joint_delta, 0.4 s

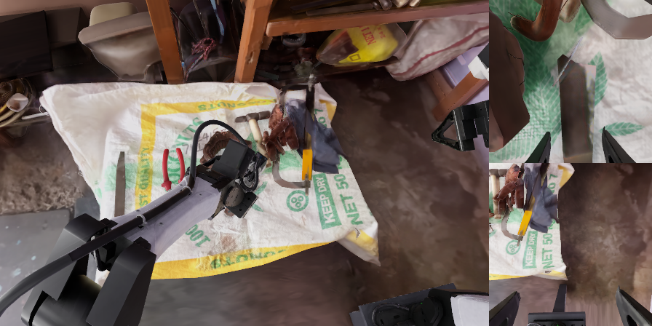R joints -13 77 99 -86 -5 -11, 270 -357 306, 45 -1 -89, -2 -100 0, 92. L joints -40 118 77 -28 3 12, 350 13 16, 26 -27 -93, -78 -63 -3, 50. Camera 73 58 679, 49 -10 -87, -20 -98 0

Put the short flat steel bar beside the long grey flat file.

L500504502497505500460
